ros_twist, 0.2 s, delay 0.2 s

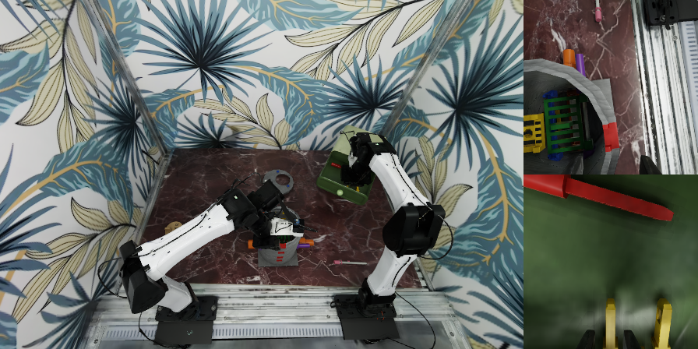R 403 -300 184, 21 -6 -98, -19 -98 2, 19. L 153 7 229, -8 -47 -88, -99 11 4, 39. Camera -99 68 890, 61 -2 -79, -1 -100 2

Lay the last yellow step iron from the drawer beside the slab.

right_twist: {linear: {x: 0.003, y: 0.001, z: -0.017}, angular: {x: 0.00, y: 0.00, z: 0.00}}
right_gripper: {position: 0.019}
left_twist: {linear: {x: 0.000, y: 0.000, z: 0.000}, angular: {x: 0.00, y: 0.00, z: 0.00}}
left_gripper: {position: 0.040}
